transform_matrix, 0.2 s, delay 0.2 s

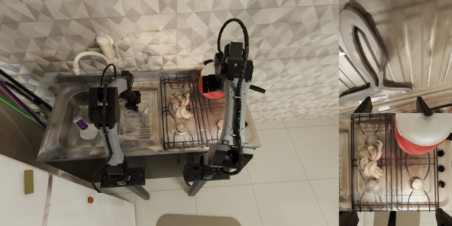R 274 -237 344, 45 2 -89, 1 -100 -2, 93. L 397 139 52, 8 -21 -97, 97 -20 12, 54. Camera -186 -29 945, 50 -1 -86, -6 -100 -2
right matrix: 0.892 0.007 0.452 0.274 -0.002 -1.000 0.020 -0.237 0.452 -0.019 -0.892 0.344; gripper: 0.093
left matrix: 0.221 0.972 0.079 0.397 0.957 -0.200 -0.212 0.139 -0.190 0.123 -0.974 0.052; gripper: 0.054

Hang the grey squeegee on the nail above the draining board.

right matrix: 0.892 0.008 0.452 0.274 -0.002 -1.000 0.021 -0.237 0.452 -0.019 -0.892 0.345
left matrix: 0.158 0.986 -0.043 0.380 0.971 -0.163 -0.177 0.136 -0.181 -0.014 -0.983 0.059
